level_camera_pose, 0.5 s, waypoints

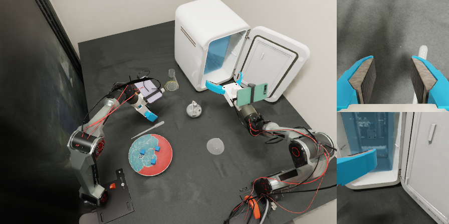R 245 730 668, -31 11 94, 95 1 31, 157. L -111 906 572, 27 94 23, 62 1 -78, 54. Camera 962, -1 84 54, 100 2 0
R561683417469511594595501531157 L472727393527594523562501422054

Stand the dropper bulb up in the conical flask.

L479721381531592522553503415055
